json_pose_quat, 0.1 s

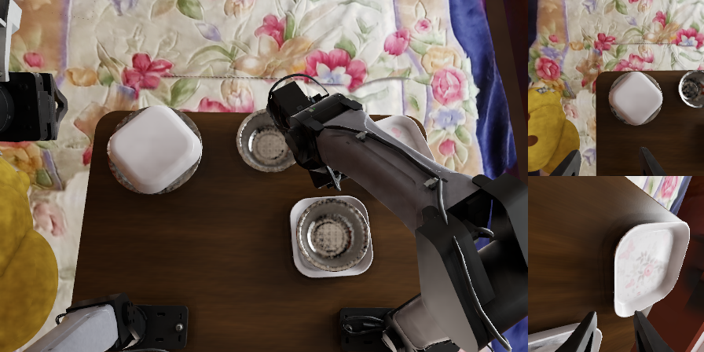R 282 -154 66, 18 -48 -86, 30 -80 51, 36. L 268 272 318, 46 0 -89, 0 -100 0, 53. Camera 64 7 747, 27 -1 -96, 1 -100 1
{"right": {"position": [0.282, -0.154, 0.066], "rotation": [0.262, 0.948, 0.173, 0.046], "gripper": 0.036}, "left": {"position": [0.268, 0.272, 0.318], "rotation": [0.001, -0.971, 0.001, -0.238], "gripper": 0.053}}

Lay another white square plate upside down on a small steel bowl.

{"right": {"position": [0.282, -0.153, 0.066]}, "left": {"position": [0.272, 0.272, 0.317], "rotation": [0.001, -0.970, 0.001, -0.243], "gripper": 0.054}}
